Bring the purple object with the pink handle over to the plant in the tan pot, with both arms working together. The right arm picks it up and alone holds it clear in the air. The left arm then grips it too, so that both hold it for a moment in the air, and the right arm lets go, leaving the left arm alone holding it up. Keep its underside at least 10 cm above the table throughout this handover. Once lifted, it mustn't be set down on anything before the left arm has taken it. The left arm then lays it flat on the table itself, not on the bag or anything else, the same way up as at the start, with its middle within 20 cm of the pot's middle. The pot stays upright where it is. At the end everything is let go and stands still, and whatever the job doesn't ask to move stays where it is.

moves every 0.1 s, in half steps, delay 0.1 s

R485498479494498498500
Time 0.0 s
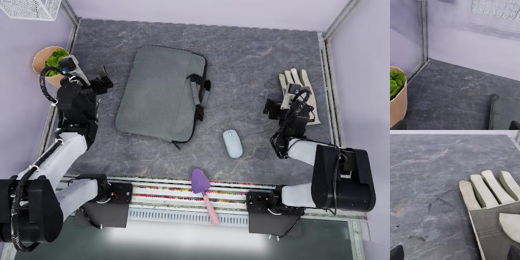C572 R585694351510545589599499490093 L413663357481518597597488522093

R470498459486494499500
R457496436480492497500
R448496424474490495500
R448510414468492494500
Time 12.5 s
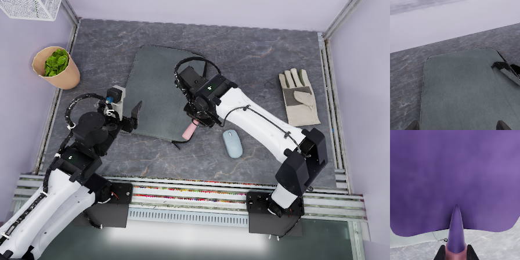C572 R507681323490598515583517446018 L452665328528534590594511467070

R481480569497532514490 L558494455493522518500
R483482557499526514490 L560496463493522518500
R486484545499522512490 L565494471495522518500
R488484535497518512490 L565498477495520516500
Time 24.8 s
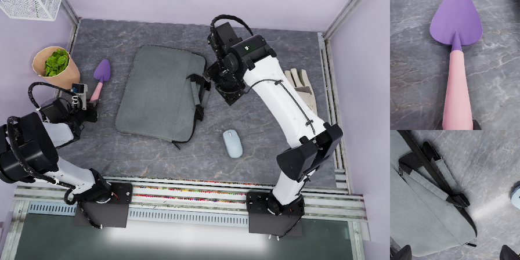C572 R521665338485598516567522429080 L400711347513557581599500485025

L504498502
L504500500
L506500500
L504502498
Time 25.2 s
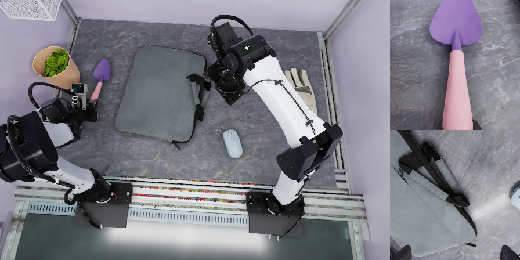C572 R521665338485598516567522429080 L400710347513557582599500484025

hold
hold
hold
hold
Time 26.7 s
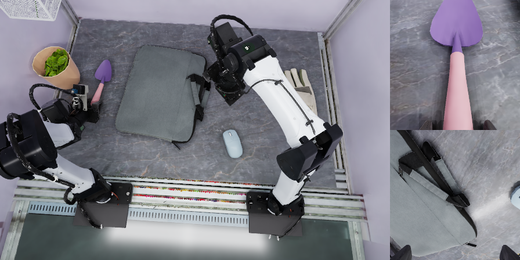C572 R521665338485598516567522429080 L401712347514556582599499483049

L492414458
L491394438
L497412432496502498500
L507440434490506494500
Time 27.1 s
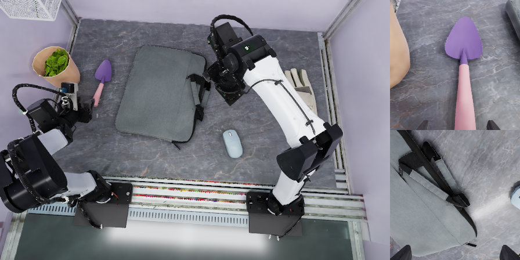C572 R521665338485598516567522429080 L398699343511553584599502486053

L514480455486508491500
L515500471488506491500
L515504487492506494500
L508498494
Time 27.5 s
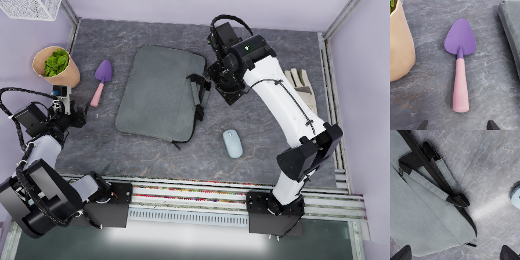C572 R521665338485598516567522429080 L398692335513555582599500485053

L504492500
L502490502
L498488504
L498486504
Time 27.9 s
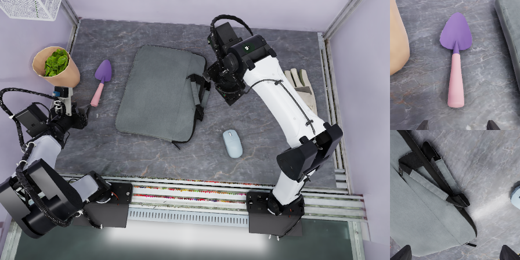C572 R521665338485598516567522429080 L399693334515557581599498484053

L498488504
L500494502
hold
hold
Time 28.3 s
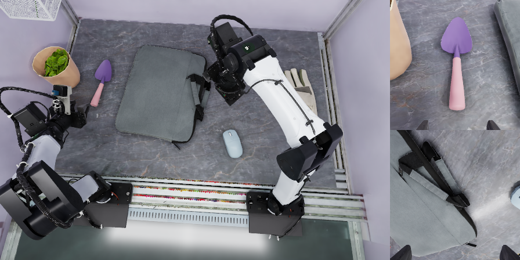C572 R521665338485598516567522429080 L399691335514556582599499483053

hold
hold
hold
hold
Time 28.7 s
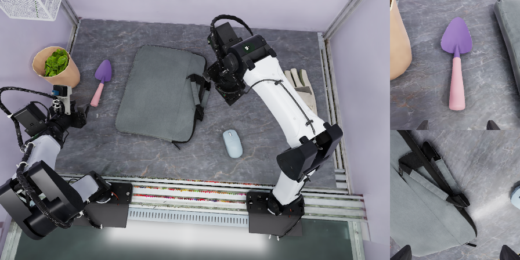C572 R521665338485598516567522429080 L399691335514556582599499483053

hold
hold
hold
hold
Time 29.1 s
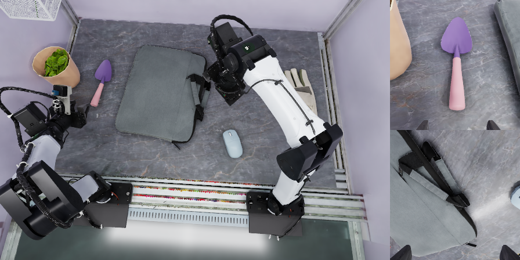C572 R521665338485598516567522429080 L399691335514556582599499483053

hold
hold
hold
hold
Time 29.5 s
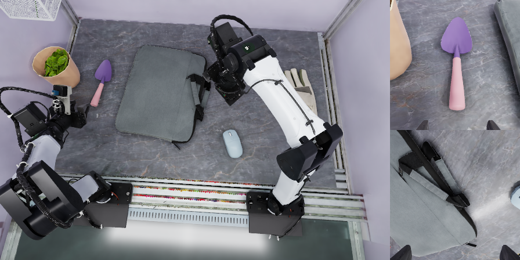C572 R521665338485598516567522429080 L399691335514556582599499483053

done
